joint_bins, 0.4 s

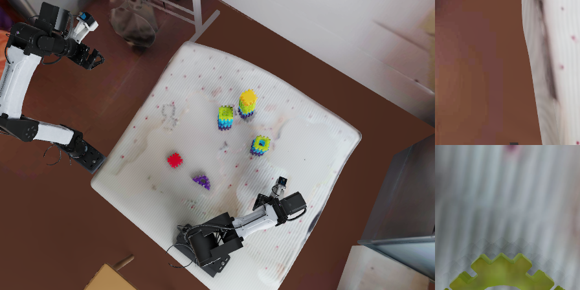R joints -29 90 48 -38 -11 -42, 265 -419 33, 24 8 -97, 25 -97 -2, 73. L joints 12 76 97 -83 6 11, 274 352 315, 48 0 -88, 0 -100 0, 94. Camera 30 -353 1234, 25 18 -95, 60 -80 0

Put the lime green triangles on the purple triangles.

151 93 114 113 134 156 151 128 128 128 128 128 128 255
